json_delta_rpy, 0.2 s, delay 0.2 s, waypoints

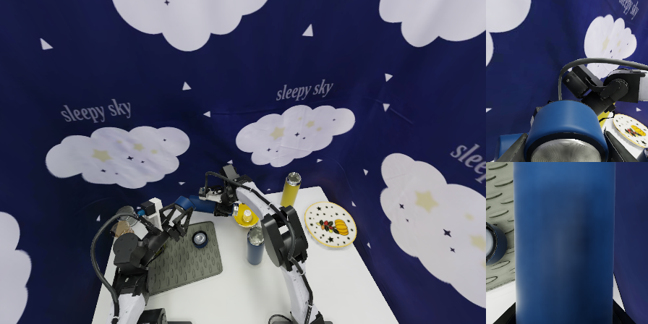R 418 74 98, 14 51 -85, 99 -11 10, 65. L 295 159 291, 85 -52 6, -52 -81 27, 65. Camera -59 -38 865, 70 0 -72, 0 -100 0

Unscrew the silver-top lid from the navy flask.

{"right": {"position": {"x": 0.2, "y": -13.5, "z": 35.1}, "rotation": {"roll": 18.2, "pitch": -4.1, "yaw": 1.7}, "grip": 0.26}, "left": {"position": {"x": 7.6, "y": 3.2, "z": -17.1}, "rotation": {"roll": 5.2, "pitch": -6.4, "yaw": -6.8}, "grip": 0.26}}
